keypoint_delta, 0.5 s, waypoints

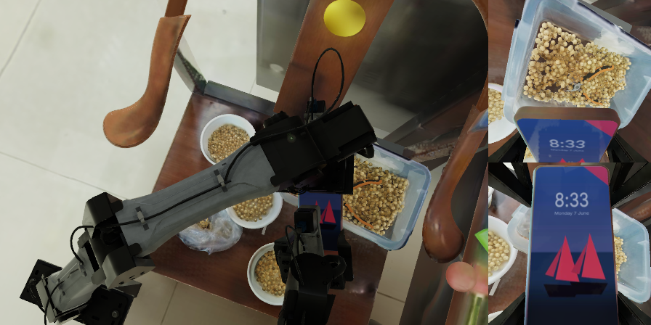R 132 744 56, 30 63 72, 93 -35 -9, 77. L 132 718 152, 32 95 4, 94 -32 -9, 77. Camera 871, 0 97 24, 100 0 0

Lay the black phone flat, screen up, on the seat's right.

R499503500512496500493501501 L499501500514495498485505501
